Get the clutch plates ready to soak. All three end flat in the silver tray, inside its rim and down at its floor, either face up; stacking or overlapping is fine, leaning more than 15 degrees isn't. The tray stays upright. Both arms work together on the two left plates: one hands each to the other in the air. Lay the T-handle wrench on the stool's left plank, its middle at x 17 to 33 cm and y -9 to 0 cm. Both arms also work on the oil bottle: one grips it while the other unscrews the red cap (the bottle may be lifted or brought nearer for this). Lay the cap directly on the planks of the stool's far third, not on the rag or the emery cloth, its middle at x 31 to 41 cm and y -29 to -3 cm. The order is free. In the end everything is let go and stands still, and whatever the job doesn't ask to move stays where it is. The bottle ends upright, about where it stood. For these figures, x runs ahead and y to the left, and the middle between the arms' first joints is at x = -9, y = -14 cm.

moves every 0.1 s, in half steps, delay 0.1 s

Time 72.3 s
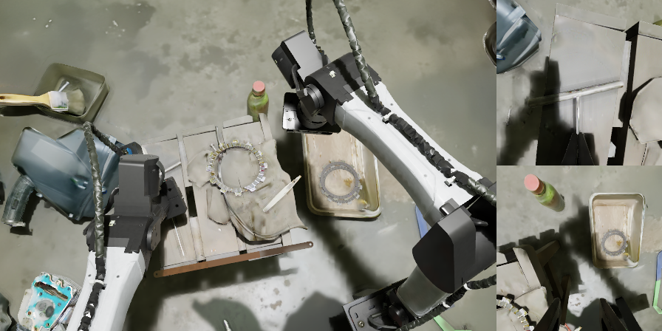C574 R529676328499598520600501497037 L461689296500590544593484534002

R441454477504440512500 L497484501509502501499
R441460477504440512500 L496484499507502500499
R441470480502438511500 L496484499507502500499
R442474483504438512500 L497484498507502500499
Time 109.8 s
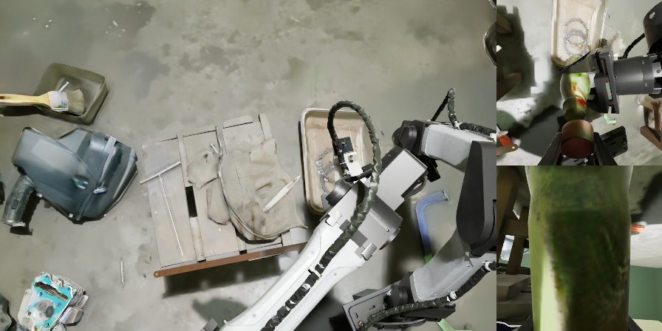C574 R551705291427561468546509412055 L550674287520595523596476515030

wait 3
R499500516 L489482498501500498490
R498498532498502503490 L478460497504500498490
R494494556497506505490 L461440498507500497490
R490496568492510509490 L445418496508500496490
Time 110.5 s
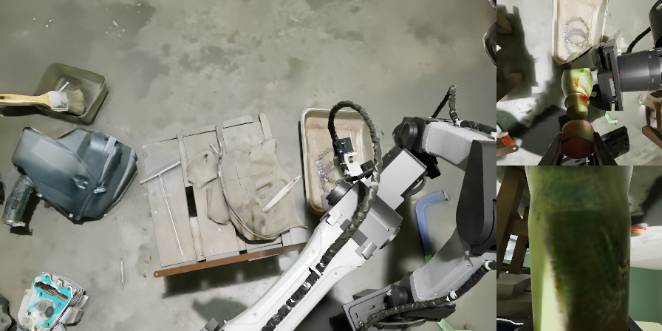C574 R551705293427561469546511412055 L550674287520595522596477514030

R490498547488508507490 L448418499509500494490
R488496547484508509490 L440412503511498495490
R483492554483510510490 L438418499509500497490
R479492570482510512490 L427426497507502500490
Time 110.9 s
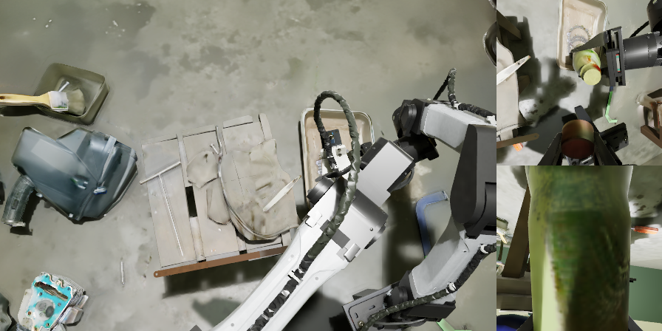C574 R550704305424559472542512410055 L543666288521594525596475514030

R475492577484512513490 L419426499506502502490
R470490574484512513490 L415432505508502503490
R466490571481514514490 L414440510508502503490
R464492572479514513490 L414452517507502504490
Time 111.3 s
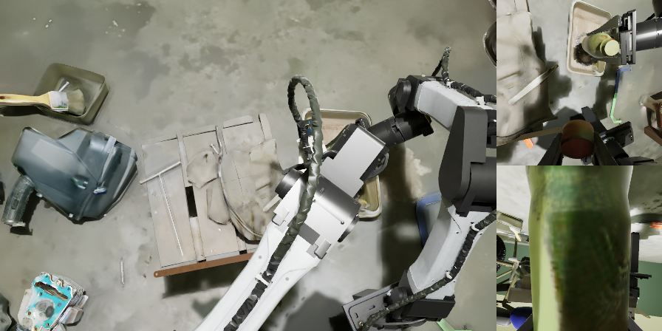C574 R547703319420554475537512408055 L532659290519594527596477513030

R463494574481514514490 L413462521507504507490
R460494574481514514490 L416472525507504507490
R456494572481514514490 L418476529507504507490
R452496571481516514490 L421480529507504507490
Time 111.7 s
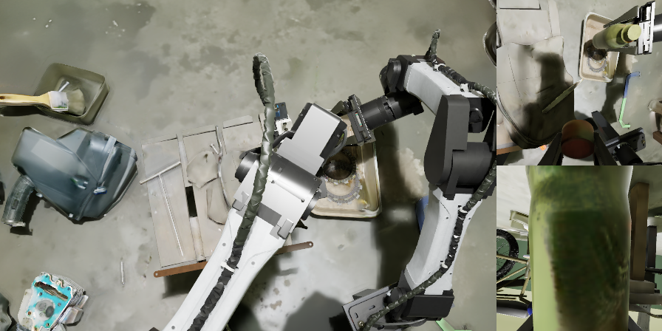C574 R543703332416549478531510405055 L519658296514595528597481513030

R449498572481516514490 L421484529506506506490
R445498571481516514490 L422490530506506506490
R442500572481514514490 L424498531504506508490
R437502569484514513490 L427506530503506507490
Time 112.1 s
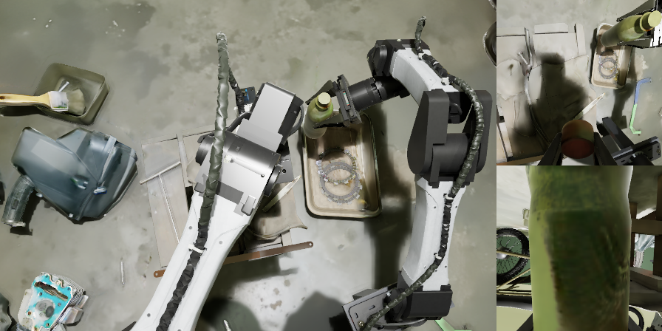C574 R536702344413545481525506403055 L506658302511595530598485513030

R433504568484514513490 L430512532503506507490
R428504565487514513490 L432520534500506507490
R424506567491514513490 L432528536500506507490
R419510563494512513490 L433534539500506507490
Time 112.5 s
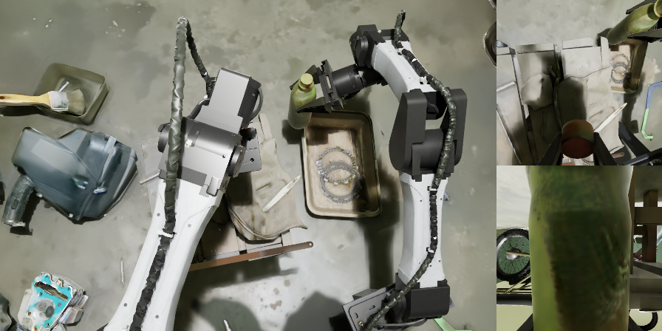C574 R526703353411541483519500402055 L494659307507595529599489512030

R417514562495512511490 L433534539501504506490
R417524560498510511490 L432534536501504506490
R419532556499510512490 L432536534498504506490
R429548549502508511490 L431542531497506505490
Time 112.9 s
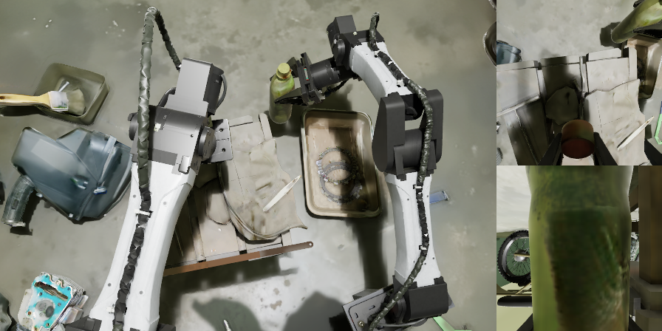C574 R515706360409539485514496401055 L482664312503596528599493511030

R436560541505506511490 L432544529496506507490
R449570536508504510490 L433542527497506505490
R458576530511502509490 L436542524497506505490
R468572527512502511490 L441546523495504504490
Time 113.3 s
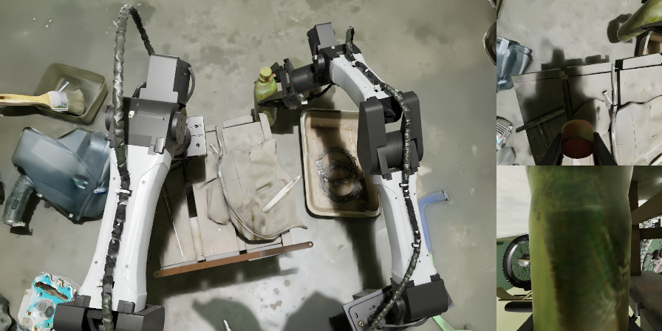C574 R506717362409538486512492401055 L471672315500597523599498510030

R476562525515500510490 L446546519495504504490
R482536524515500510490 L463534516
R482526524516500508490 L474528514499504502490
R483518522516498508490 L479524513500502500490
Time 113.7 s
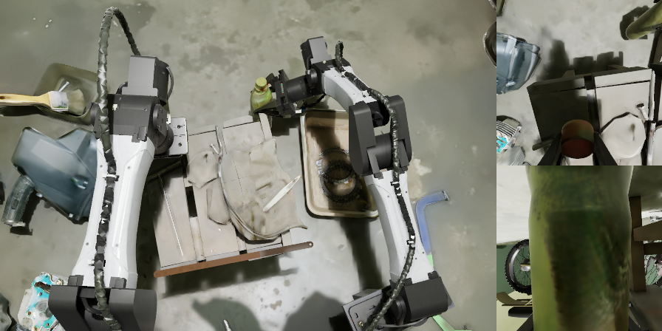C574 R505728362409538487510490401055 L463680317498598518600500509030

R483516522516498508490 L483526510498502499490
R484522516514498507490 L483528508496500499490
R486524510512498508490 L486526507
R486522510512498508490 L491520506498500499490
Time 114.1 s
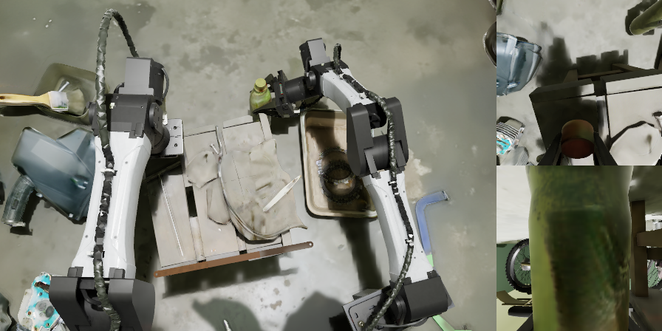C574 R504731363408538487510492401055 L460684318497599515600501508030

R487518513512498508490 L494510506
R487516513513498509490 L494510506499500497490
R486514514514498507490 L492516504497498498490
R486512514514498507490 L492520504
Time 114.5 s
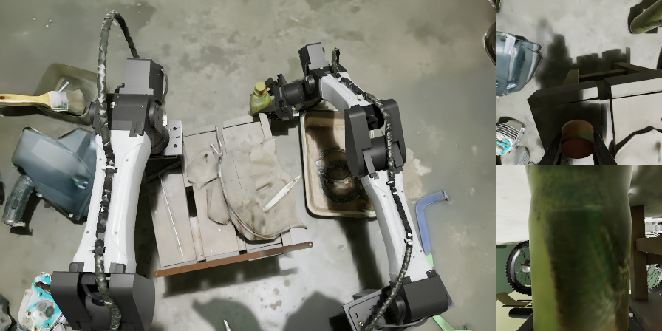C574 R504735363408538487510491401055 L460686318497599514600502507030

R486512514513498509490 L494516501
R487508513512498508490 L496506502
R487506513512498508490
R488506511513498506490
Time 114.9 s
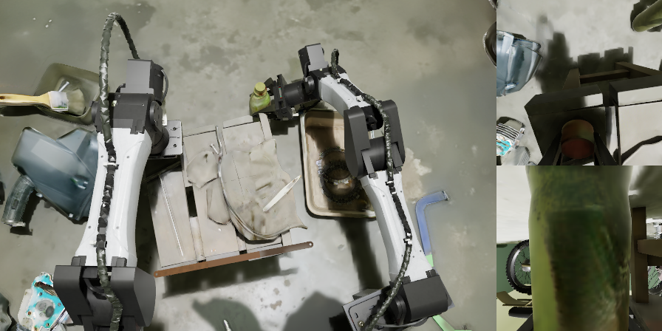C574 R504736364408537488510492401055 L459688318497599513600502507030

R488506511513498506490
R489506509513498506490
R489506509511498505490
R491506506509498504490
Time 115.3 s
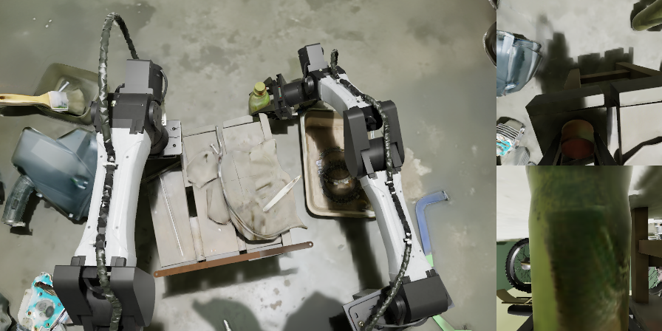C574 R504736364408536488510494401055 L459688318497599513600502508030

R495506504
R499506502 L503496499
R502506501 L503496499
R503506499 L503496499
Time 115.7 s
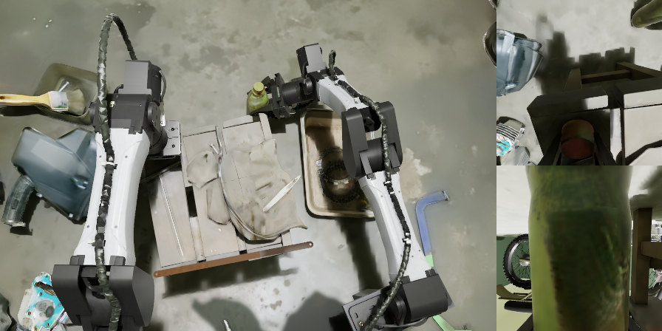C574 R502736365407535489511498401055 L458689318497599512600502508030

R503506499 L503496499
R503506499 L503496499
R503504499 L503496499
R503504499 L503496499
R503504499 L503496499
R503504499 L503496499
R503504499 L503496499
R503504499 L503496499
R501504498 L503496499
R501504498 L503496499
R503504499 L503496499
R501504498
R503504499
R503504499
R501504498498500499539 L500496500500500500523
R501504498498500499539 L500496500500500500523
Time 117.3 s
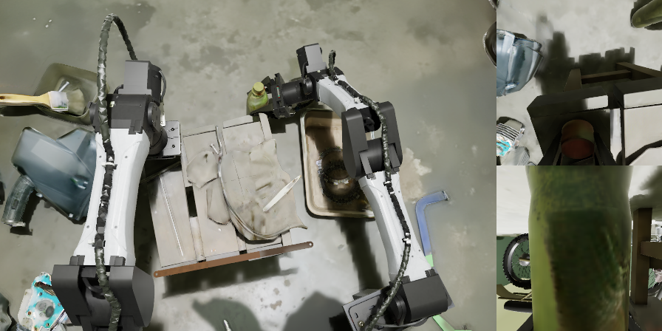C574 R502736365407535489511498401058 L458689318497599513600502508030

R503504499498500499533 L500496500500500500520
R500504500 L499496502
L496496502
L496496502
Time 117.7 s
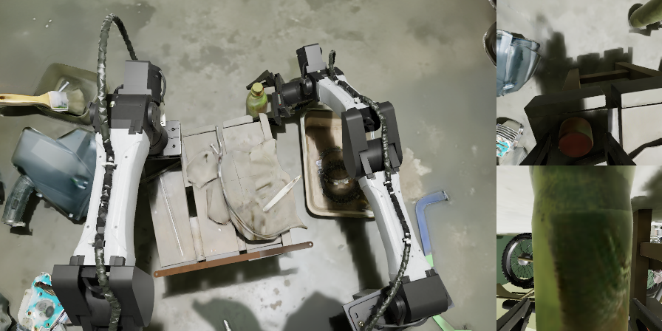C574 R502736365407535488512499401093 L459689318498599513600501508051

L496496502
L496496502
L496498502
R502490501 L497488501
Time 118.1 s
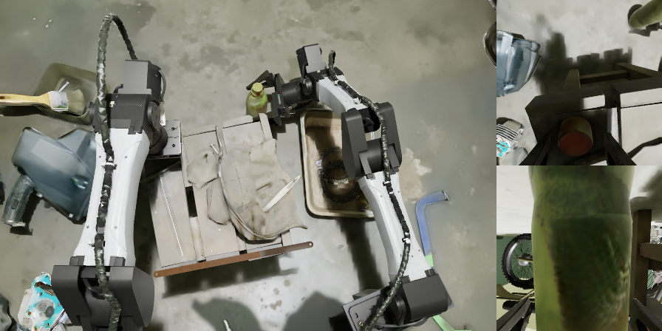C574 R502736365407535488512499401093 L459688319498599513600501508051

R504484501 L498478499504500501500
R512466501 L499464497507500500500
R518446502 L500456493507500500500
R533426505 L499440487509500501500
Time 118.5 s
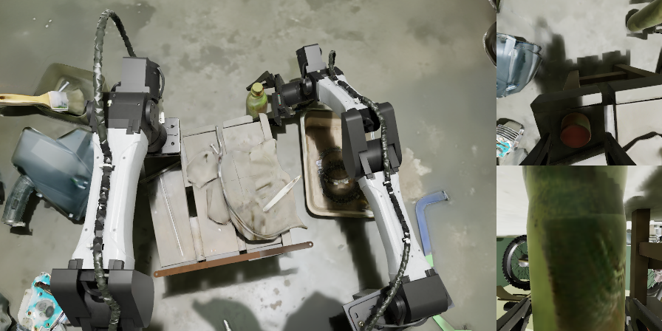C574 R503736364407535488512497401093 L459685319498599515600501508051

R548404511 L499432480509500501500
R560400519 L498434477509500501500
R560404521508500503500 L498444477507500500500
R548414518509498504500 L497460479
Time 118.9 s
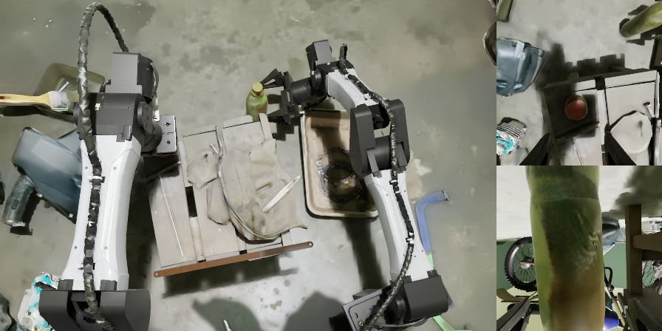C574 R510732364408536487511493401093 L459675317498598521600500508051

R535426509509498504500 L497480479
R527444499505496503500 L499490480497500501500
R522454496 L500490483
R521450502504498505500 L500486486
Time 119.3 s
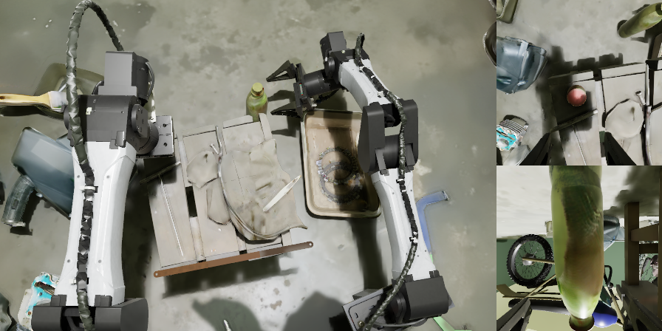C574 R515726366408537488511496401093 L459671315498598522600500508051

R518464502504498505500 L499488487
R520476499 L499490487
R519476501 L499490487502500501500
R519486496 L500486486
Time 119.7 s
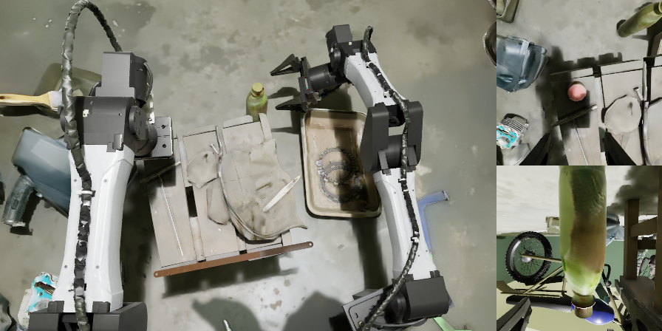C574 R518722368408537488512498401093 L459669314498598522600500508051

R516496491495500504500 L499488487
R511500491495500504500 L498492496
R507498490495500504500
R504494493 L498506499
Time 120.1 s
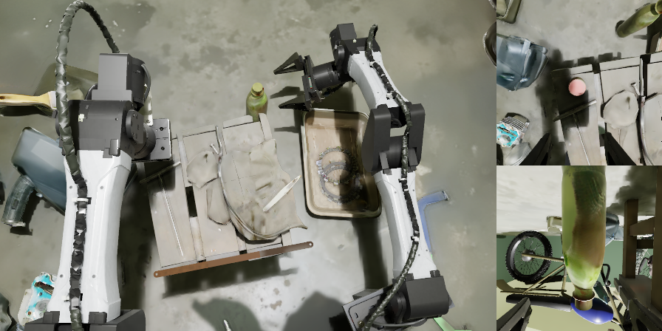C574 R520721368408537489512499401093 L459666312498597523600500508051

R504494493 L498506499
R503494495 L498506499
R502494497 L498504499
R502494497
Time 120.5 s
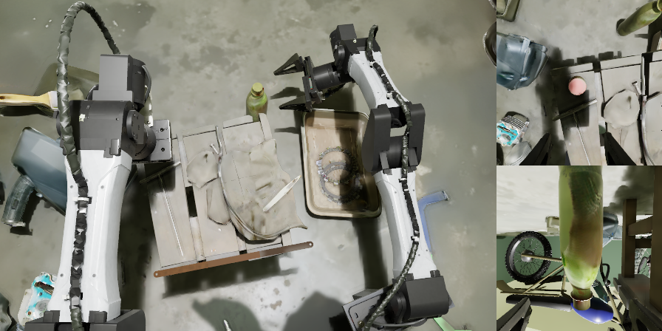C574 R520721367408537488512498401093 L459667312498598522600500508051

R501496498 L498496503
R501496498 L499494504
R499492502 L501494503
R499492502 L501496503
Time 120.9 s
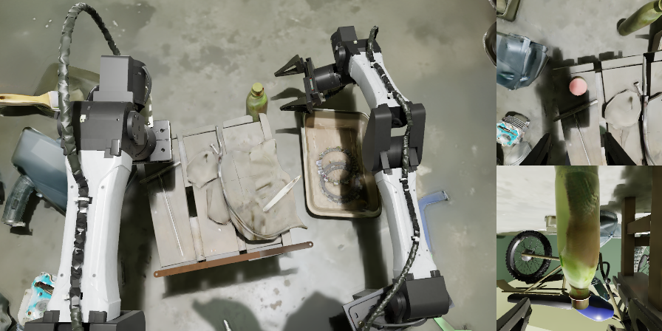C574 R520721367407535488512497401093 L458668312498597522600500508051

R499494502
R499492504
R499490504
R499490504
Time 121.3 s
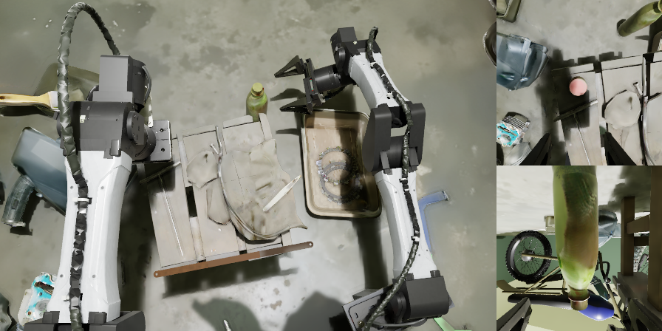C574 R520721366407535487512496401093 L458667312498597523600500508051

R499490504
R499490504
R499492504
R499492504
R499492504
R499492504
R499492504
R499492504
R501492503
